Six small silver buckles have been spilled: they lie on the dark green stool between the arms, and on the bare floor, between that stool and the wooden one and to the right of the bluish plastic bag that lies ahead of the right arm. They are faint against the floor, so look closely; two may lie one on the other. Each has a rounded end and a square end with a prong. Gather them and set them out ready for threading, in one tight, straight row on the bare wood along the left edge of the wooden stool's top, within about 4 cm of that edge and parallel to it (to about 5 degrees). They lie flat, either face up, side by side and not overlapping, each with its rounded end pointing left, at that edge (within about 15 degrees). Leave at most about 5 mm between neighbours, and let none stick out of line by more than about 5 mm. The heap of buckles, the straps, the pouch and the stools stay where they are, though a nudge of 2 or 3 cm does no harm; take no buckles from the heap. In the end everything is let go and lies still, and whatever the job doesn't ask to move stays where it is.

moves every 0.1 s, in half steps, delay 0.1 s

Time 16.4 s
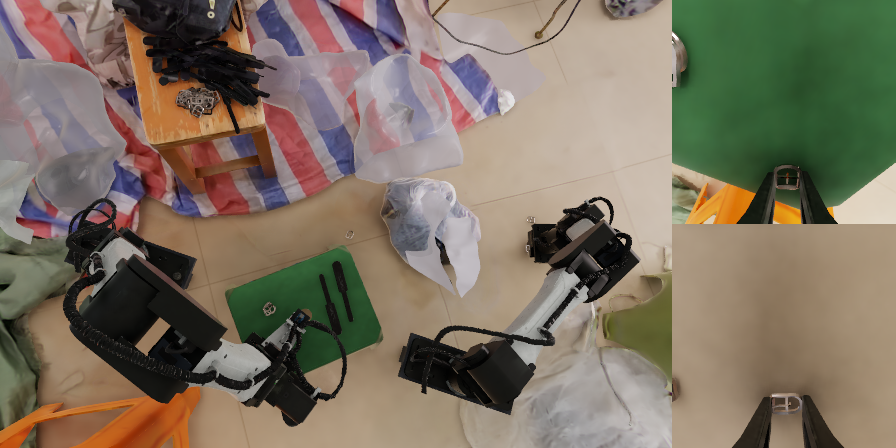C578 R662811300505600499499499400022 L485743232499600501579501439018

R496476498497406514490 L511434554500464500490
R481494483493374514490 L509426572500460500490
R483494485495360512490 L504428578500458502490
R492494490498386508490 L495444564500468504490
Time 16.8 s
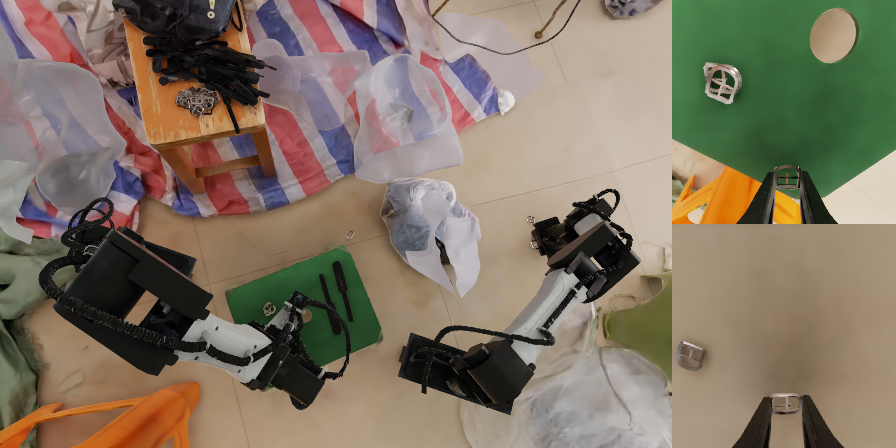C578 R663808301502600499539498408022 L488735239501600500588499452018

R486472493500414506490 L491444568502466504490
R478452491500438506490 L490440575502462504490
R472422497502452504490 L488436579500460504490
R501382530514460493490 L488438577500460504490
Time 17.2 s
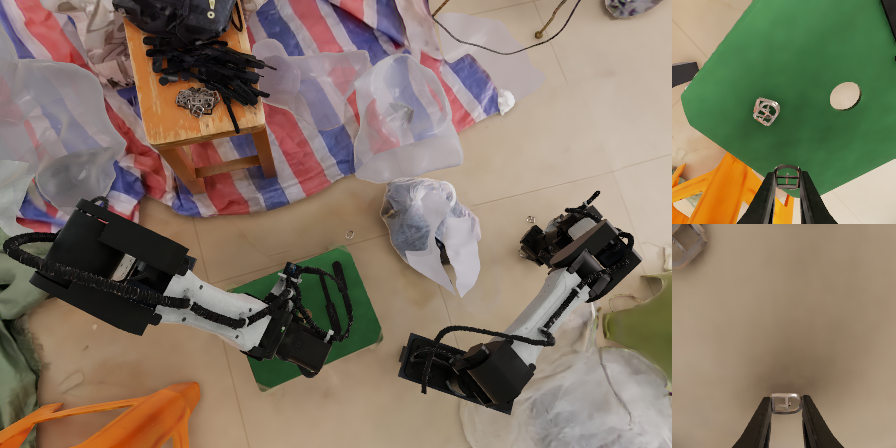C578 R653810293493599492574500433022 L489729250501600500595499469018

R525362557521466485490 L483446567500466504490
R525360567525466481490 L477454563500468506490
R507374558523466485490 L475454561500468506490
R486386539520466489490 L475452561500468506490
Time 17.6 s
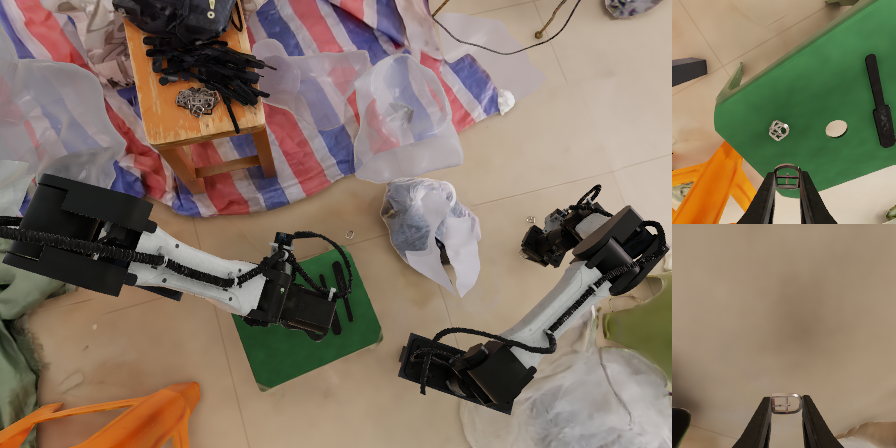C578 R649796293494600492585501447022 L489722260501600500599499486018

R491416530516474493490 L478462543500476504490
R487414531516474493490 L476462543500476504490
R486408533518472493490 L476462549500474504490
R469392527516468493490 L473456559500470504490
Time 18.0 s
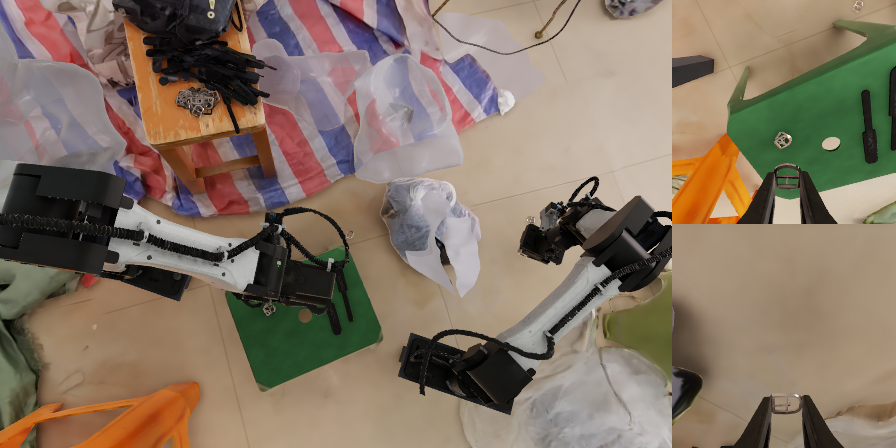C578 R643787292495600493591501459022 L488718268500600500600500498018

R488406537518474491490 L476462545500476504490
R486408539520474491490 L474462543500478502490
R477412531518472493490 L474462545500476502490
R457404518516470497490 L475456557500470502490
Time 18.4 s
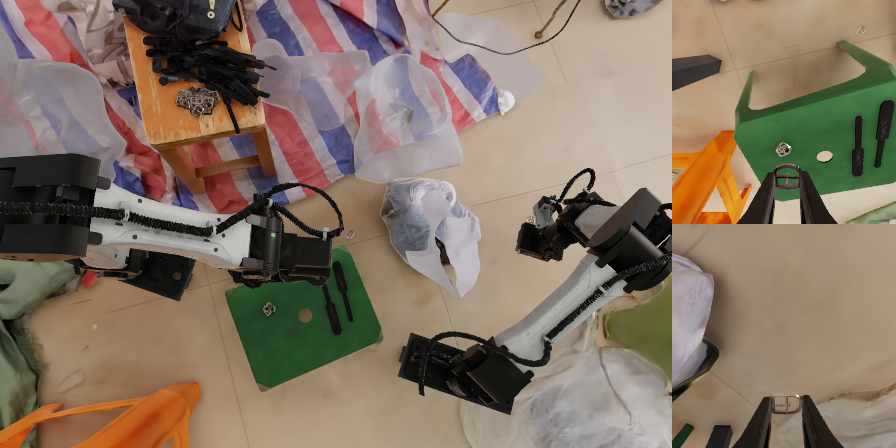C578 R637777292497600494596501473022 L486714275500600500599500511018

R471418525516476495490 L476464543500476502490
R471418529518474495490 L476462541500478502490
R465418528518472495490 L476460545500476500490
R447410517516468497490 L477454557500472500490
